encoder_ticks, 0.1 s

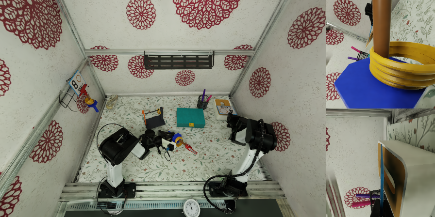R joints -23 118 41 60 -16 86, 468 -444 92, 97 -9 -23, -22 3 -97, 2. L joints -37 109 28 67 27 68, 292 -13 106, 42 -89 -19, -49 -5 -87, 19. Camera -127 54 885, 64 -1 -77, -1 -100 0
1787,3388,2520,2732,1862,3030,2,1626,3283,2372,2810,2356,2826,19

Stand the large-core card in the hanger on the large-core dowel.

1788,3304,2525,2655,1860,3030,0,1626,3283,2372,2810,2356,2826,0
